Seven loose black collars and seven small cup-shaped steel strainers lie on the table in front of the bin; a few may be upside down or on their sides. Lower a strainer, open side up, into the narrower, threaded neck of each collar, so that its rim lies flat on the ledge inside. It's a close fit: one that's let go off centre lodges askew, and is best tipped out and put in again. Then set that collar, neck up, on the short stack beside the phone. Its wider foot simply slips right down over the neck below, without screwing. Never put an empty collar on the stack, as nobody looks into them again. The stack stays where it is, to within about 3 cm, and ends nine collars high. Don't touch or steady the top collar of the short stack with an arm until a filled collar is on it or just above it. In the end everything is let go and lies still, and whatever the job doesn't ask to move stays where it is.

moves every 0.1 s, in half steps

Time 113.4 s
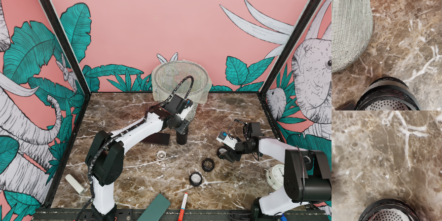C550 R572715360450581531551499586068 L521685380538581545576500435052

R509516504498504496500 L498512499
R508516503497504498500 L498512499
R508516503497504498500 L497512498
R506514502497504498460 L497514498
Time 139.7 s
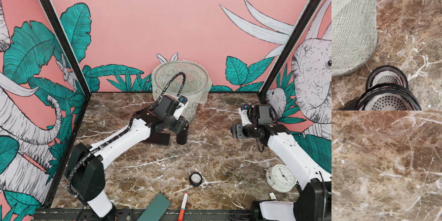C550 R586685370496582557600500507068 L517670374545570555577500437051

R442524444500472500500 L513510517
R414522421504456501500 L516516522504500498490
R391524402508444503500 L518526526
R384528397508440503500 L520536527500500500490
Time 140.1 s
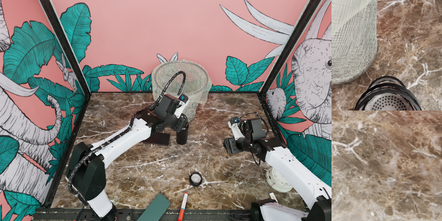C550 R574693356485584553596500529068 L519670377547568557577500437051

R382534398508438503500 L516540522
R380536396508438503500 L513536517498502503490
R384538397506438505500 L509534512
R384536397506440505500 L506538509494500505490
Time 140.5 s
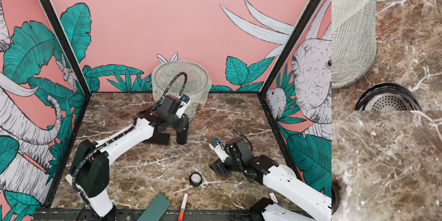C550 R554701336466584543579500562068 L520672378547567557577500436051

R395532410506448505500 L504536508494500505490
R402530420507456508500 L504532505494500505490
R430524461507476508500 L502526504496500505490
R450522493507492508500 L502524504
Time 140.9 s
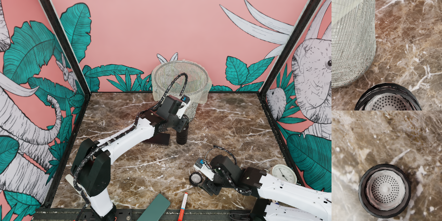C550 R541709322456584531559501581068 L520673379547568556577500436051

R469506515507502508500 L502524504
R480494517507504508500 L502524504
R483486513507504508500 L500522503
R488488509505502506500 L500516503
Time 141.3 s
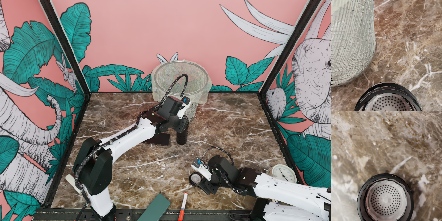C550 R539710323455583533559501580068 L521675379546569556577500436051

R491490506505502504500 L500506500
R492492504
R493494502
R496494502
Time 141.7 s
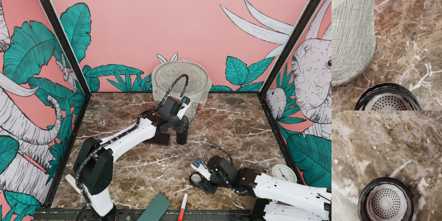C550 R538710324454582534560500580068 L521676379546569555577500436051

R498496503
R499496502
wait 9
R496510502 L498504503
R492522504 L498506506
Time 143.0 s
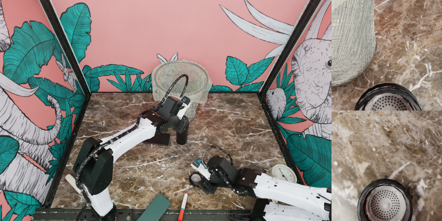C550 R537709324454581535560500580068 L521676379546569555577500436051

R487532508 L501506508
R486544509 L503508510
R487544510 L502510511
R487540510 L503506512
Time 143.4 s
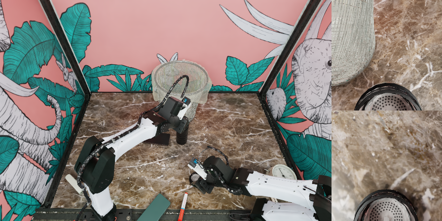C550 R535714325454582534560500580068 L521678379546570555577500436051

R491526508 L502506511
R498518503 L502506511
R503512500 L501508508500500500490
R505514496 L500512507
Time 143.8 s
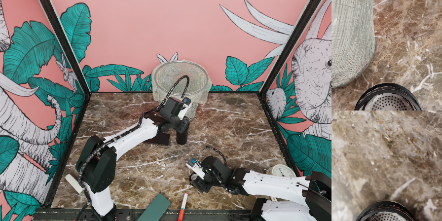C550 R533715327453581536560500580068 L522679380546570555577500436051

R508516496 L496512505
R509516494 L495510504498500503490
R509516494497500498460 L496510502
R505510496498500499460 L496510502
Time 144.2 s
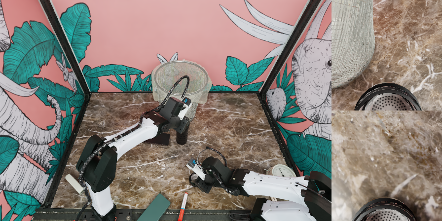C550 R534716327453581535560500580050 L522679380546570555577500436051

R503506500498500499460 L496508502
R502506497498500499460 L496508502
R504506498497500498460 L496508502
R504506495 L496508502
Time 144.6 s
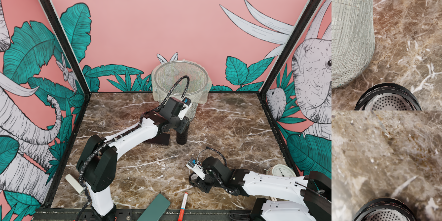C550 R533716327453581536560500580050 L522679380546570555577500436051

R505506496 L496508502
R505506496 L496506502
R505504496 L496506499
R505504496 L497506498
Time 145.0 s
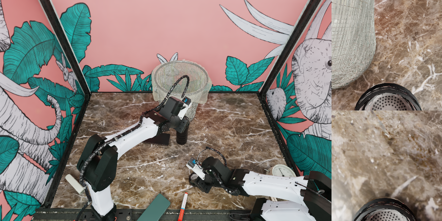C550 R533716327453581536560500580050 L522679381545570555577500436051

R505504496 L498506496
R505504496 L498506496
R505504496 L498506496
R505504496 L498506496
R502504497 L498506496
R504504498 L498506496
R505504496 L498506496
R505504496 L498504496
R502504497 L500504497
R502504497 L498504499
R502504497 L498504499
R502504497 L498504499
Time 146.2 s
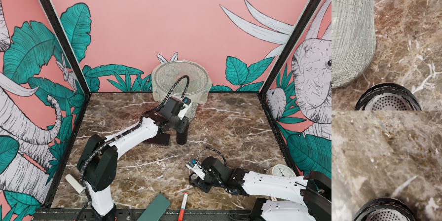C550 R533716327453581535560500580050 L522680381545571555577500436051

R502504497 L498504499
R504504498 L498504499
R504504498 L498504499
R502504497
R502504497
R504504498
R504504498
R502504497 L498502499500500500518
R505504496 L498502499500500500518
R505488496 L498502499500500500516
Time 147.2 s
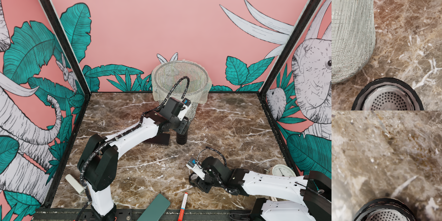C550 R533716327453581535560500580050 L521682380544573553577500436068

R504472498 L502492504
R502426501502502501490 L502458501506500495500
R498384509504502505490 L497436498508500493500
R492342544512512514490 L460414480508492493500
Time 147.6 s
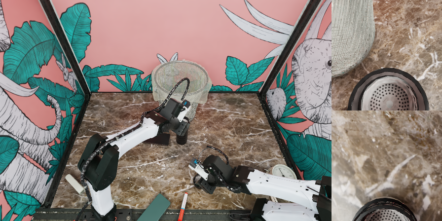C550 R538711324460586531560500580050 L520683379542575551577500436068

R486318579521520525490 L428392467509482492500
R490320602524528528490 L382402455512468491500
R492328606525528526490 L347438444510456493500
R476334617528526526490 L339484446505452496500
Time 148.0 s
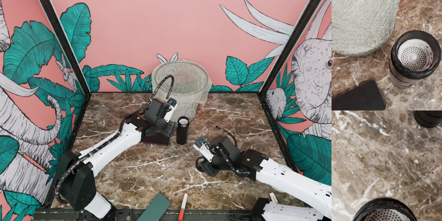C550 R539689336460582540571500571050 L502673371537573558585500447068

R459338629528524526490 L349506456502452497500
R440356642528522526490 L390502474505460496500
R427364650531520525490 L423496483508470496500
R429386647532516524490 L462486494509482494500
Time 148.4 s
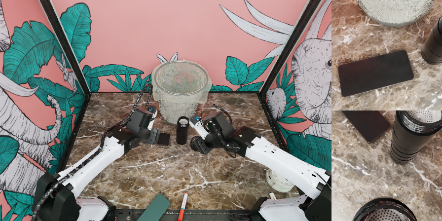C550 R532676354462581546577500563050 L484677365525574562592500462068

R437402642532514524490 L482482501509488494500
R457420615531510523490 L492474507509492494500
R467428595532508524490 L496472509509492494500
R472424569532504524490 L496472509509492494500
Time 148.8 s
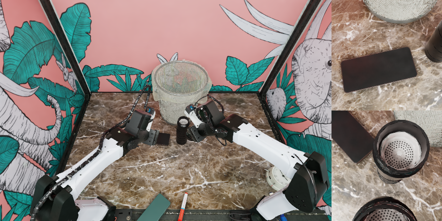C550 R530678365466582547581500559050 L483678364524574562593500464068

R468414556534502525490 L496472509511494496500
R466412552535500523490 L497474508511494496500
R466412552535500523490 L500476507508496496500
R468412551535500523490 L501484506505498496500
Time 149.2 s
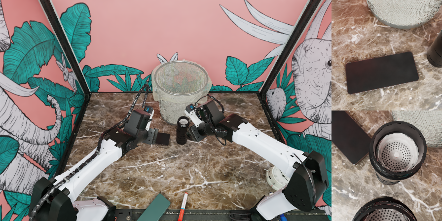C550 R530677366466581547581500559050 L482675365523572565594500466068

R468412551534500525490 L504492505
R470418547532500524490 L504492505
R474432538527500520490 L502492504
R483448527522500514490 L503494502
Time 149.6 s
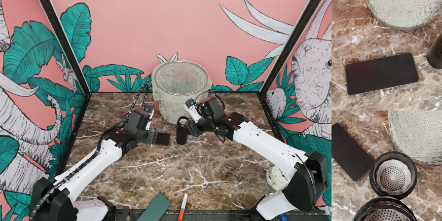C550 R527672370461575553581500559050 L482675365523572566594500467068

R486460519517500510490 L503494502
R490466513513500510490 L503496502
R494474508510500507490
R496484505506500505490
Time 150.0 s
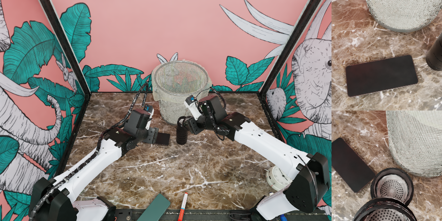C550 R526667372458570558581500559050 L483674365524571566594500467068

R497494500
hold
R501508498
R501508498
R501508498
R501508498
R501508498
R501508498
R501508498
R501508498
R497510508
R493514520502500501490
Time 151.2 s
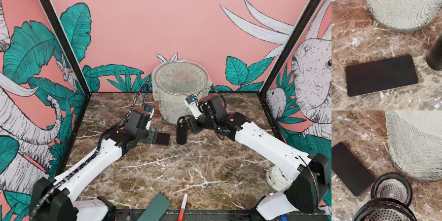C550 R525666373457568559581500559050 L483674365524571566594500467068

R487520535503500502490
R483526547506500505490
R484532545
R485532537
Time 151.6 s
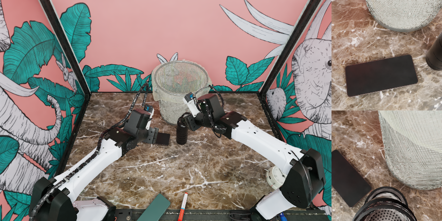C550 R524668378457566561581500558050 L483674365524571566594500466068

R489530524498498499490
R491532516
R496530509
R497520508
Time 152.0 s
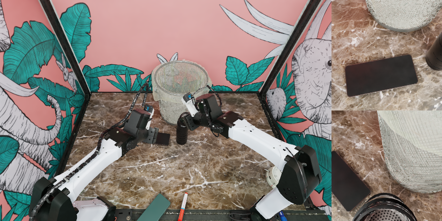C550 R523670380456566561581500558050 L483674365524571566594500466068

R498518506
R498518506
R499518504
R499520504
R499518504
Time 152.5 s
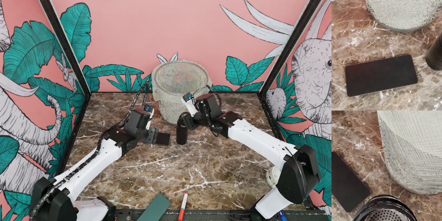C550 R523671381456566561581500559050 L483674365524571566594500466068

R500514503
R500510500
R501504498
hold
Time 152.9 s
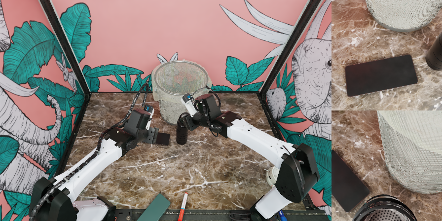C550 R523672381456567560581500559050 L483674365524571566594500466068

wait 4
R497500500
R496500502
R494500505
R492500507502500501490
R491502508
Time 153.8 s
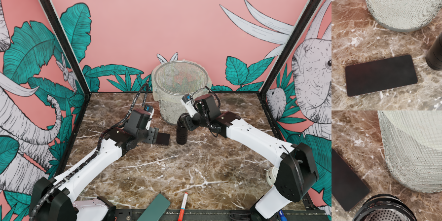C550 R523673381457567560581500559050 L483674365524571566594500466068

R491500508
R491504508
R492508507500500500490
R495512504
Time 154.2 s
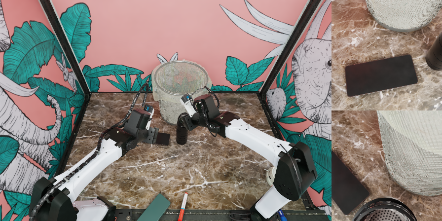C550 R522674382456567560581500559050 L483674365524571566594500466068

R496514502497500498490
R497510498
R498510496
R498506496
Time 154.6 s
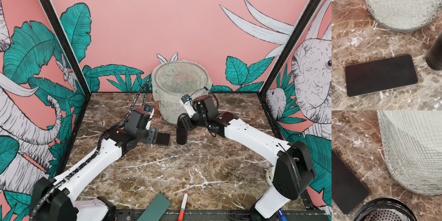C550 R522675382457567560581500559050 L483674365524571566594500466068

R498506496
R498506496
R498506496
R498506496
R500506497
R501506498
R500506497
R500506497
R500506497
R500506497
R501506498
R501506498
R501504498
R501504498
R501504498
R500504497498500499519
R501504498498500499519
R501504498498500499517
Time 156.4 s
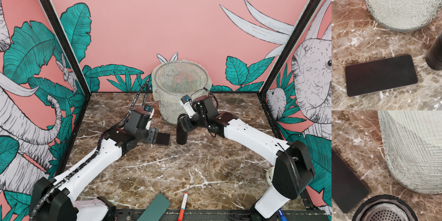C550 R522677382457568559581500559068 L483674365524571566594500466068

hold
R500490500
R499488502
R502476497
R506462492
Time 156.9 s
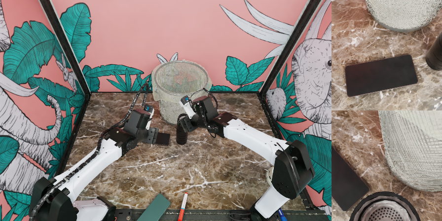C550 R522678382458570558581500559068 L483674365524571566594500466068

R519432474
R530400460
R543380442508500506500
R550378432510500507500
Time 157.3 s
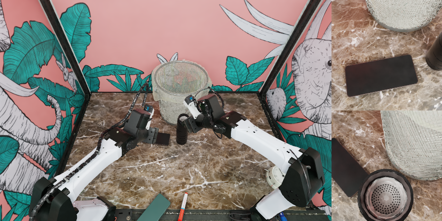C550 R527669375458570558581500559068 L483674365524571566594500466068

R543412442506500505500
R533446455
R518478476
R510490487
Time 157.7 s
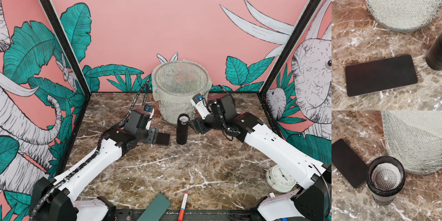C550 R531661369457569559581500559068 L483674365524571566594500466068

R505488494
R504484495
R502482497
R501482498
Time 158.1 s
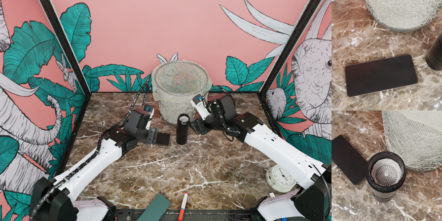C550 R532662368458570558581500559068 L483674365524571566594500466068

R501482498
R501482498
R500486500
R499490502
